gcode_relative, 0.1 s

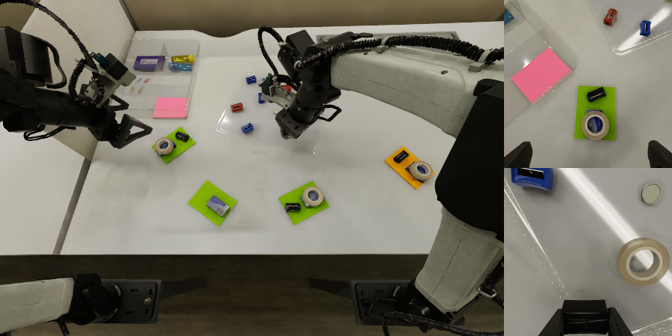R 387 -92 59, 11 16 -98, 71 -71 -4, 34. L 367 265 148, 45 -45 -77, -71 -70 0, 93. Camera 59 -7 541, 42 2 -91, 0 -100 -3

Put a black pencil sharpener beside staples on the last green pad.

T1 G91 G1 X-7.3 Y11.3 Z1.5 A0.0 B0.0 C0.0 S22.8
T2 G91 G1 X0.0 Y0.0 Z0.0 A0.0 B0.0 C0.0 S93.7
